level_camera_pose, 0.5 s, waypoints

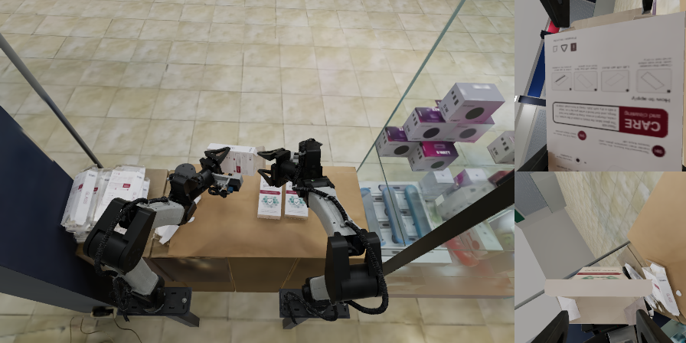R 30 738 506, -77 37 53, 5 85 -52, 57. L -74 764 535, 65 8 75, 16 96 -23, 77. Camera 943, 2 84 54, 100 -2 0
R508684376423537553505585448057 L481691384565508575516596477077

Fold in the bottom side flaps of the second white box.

R505685376423537552505585448057 L481690384565507576516596477075
